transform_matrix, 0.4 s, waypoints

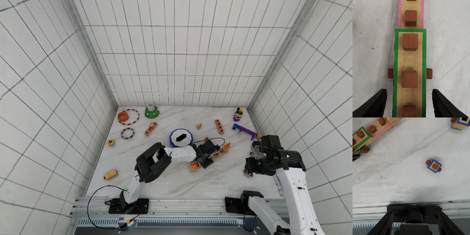R 135 -315 200, 23 -1 -97, -9 -100 -1, 55. L 248 -132 38, 23 -42 -88, -87 -48 0, 55. Camera -129 61 893, 65 0 -76, 0 -100 0
right matrix: 0.970 -0.089 0.227 0.135 -0.089 -0.996 -0.011 -0.315 0.227 -0.010 -0.974 0.200; gripper: 0.055
left matrix: 0.427 -0.875 0.229 0.248 -0.768 -0.484 -0.420 -0.132 0.478 0.003 -0.878 0.038; gripper: 0.055

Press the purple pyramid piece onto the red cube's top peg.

right matrix: 0.969 -0.090 0.228 0.135 -0.090 -0.996 -0.013 -0.315 0.229 -0.008 -0.974 0.200; gripper: 0.056
left matrix: 0.443 -0.863 0.245 0.245 -0.751 -0.506 -0.424 -0.114 0.490 0.004 -0.872 0.082
